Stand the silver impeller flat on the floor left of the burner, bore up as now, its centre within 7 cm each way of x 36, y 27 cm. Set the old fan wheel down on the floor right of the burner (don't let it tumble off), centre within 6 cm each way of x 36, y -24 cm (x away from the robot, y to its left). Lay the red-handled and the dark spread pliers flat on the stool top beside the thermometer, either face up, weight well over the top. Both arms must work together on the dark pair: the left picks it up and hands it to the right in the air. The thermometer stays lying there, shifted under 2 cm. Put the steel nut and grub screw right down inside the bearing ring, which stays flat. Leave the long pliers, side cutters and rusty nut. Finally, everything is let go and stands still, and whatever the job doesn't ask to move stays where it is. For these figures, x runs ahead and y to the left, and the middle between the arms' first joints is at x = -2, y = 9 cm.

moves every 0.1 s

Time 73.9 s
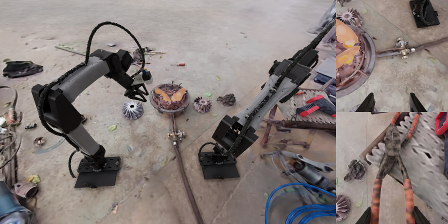C549 R624594365556570544557506418050 L480613372568573492491497400046

R531496501504514494490
R529497501503513495490
R529498500503513495490
R528498501502512495490
R526498501502511495490
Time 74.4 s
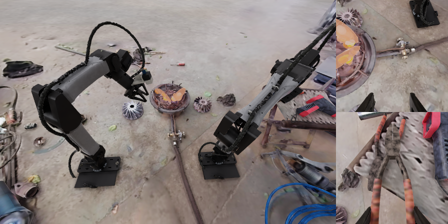C549 R630595365561569538547506412050 L480613372568573492491497400046

R525497500502510495490
R525498500502510495490
R525498500502510495490
R521497501502509495490
R518497501502507495490
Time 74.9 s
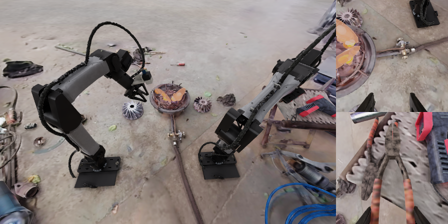C549 R633595364563569535543507410050 L480613372568573492491497400046

R516496501502506495490
R515496501502506495490
R515496501502505495490
R515497501502505495490
R513497501501504496490
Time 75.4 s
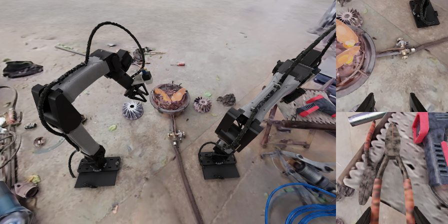C549 R635595364565568533540507408050 L480613372568573492491497400046

R510496501501503496490
R506496501501502497490
R503497501
hold
hold
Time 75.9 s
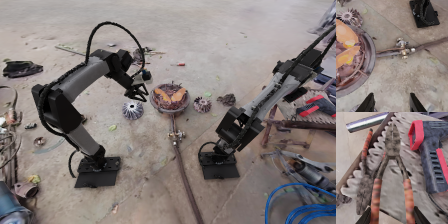C549 R638594364569565532537506407050 L480613372568573492491497400046

R498501500
R498501500
R498501500
R498501500
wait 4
R502508497
R504515495
R506521494
R508519495
